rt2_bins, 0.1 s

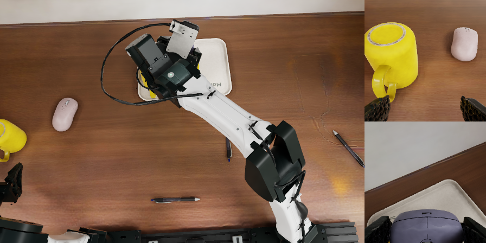R 484 17 234, 82 -29 -49, -40 -91 -12, 60. L 209 501 106, 90 -3 -43, -4 -100 -3, 59. Camera 24 31 907, 35 -1 -94, -3 -100 -1

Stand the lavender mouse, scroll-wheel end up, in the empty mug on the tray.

0 129 128 127 124 127 130 138 125 134 127 128 124 130 80
